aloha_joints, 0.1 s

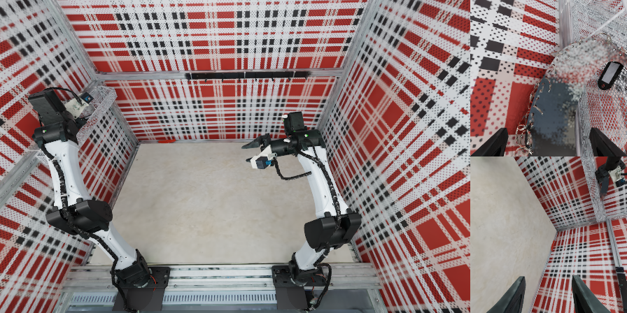R joints 8 94 109 -70 -62 -118, 327 -109 375, 14 91 -39, 47 29 83, 49. L joints 25 108 135 -42 -16 68, 455 568 471, 72 65 -25, 2 -39 -92, 83. Camera -121 -71 894, 64 1 -77, 0 -100 -2
[0.437, 1.884, 2.349, -0.725, -0.288, 1.184, 0.90, 0.133, 1.642, 1.894, -1.223, -1.079, -2.055, 0.54]

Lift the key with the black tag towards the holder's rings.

[0.403, 1.724, 2.209, -0.712, -0.321, 1.179, 0.90, 0.133, 1.642, 1.894, -1.223, -1.079, -2.055, 0.54]
